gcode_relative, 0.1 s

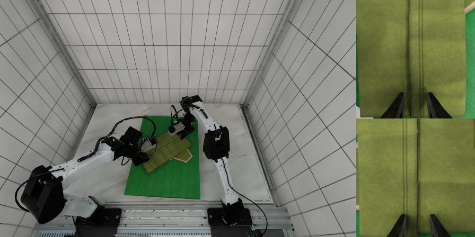R 393 -78 111, -25 35 -90, 82 57 0, 31. L 255 105 118, 22 -35 -91, -82 -57 2, 31. Camera -108 -66 886, 63 0 -78, 0 -100 0

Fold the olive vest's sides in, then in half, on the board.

T1 G91 G1 X0.3 Y-0.1 Z0.2 A0.0 B0.0 C0.0 S30.7
T2 G91 G1 X0.0 Y0.0 Z0.0 A0.0 B0.0 C0.0 S30.3
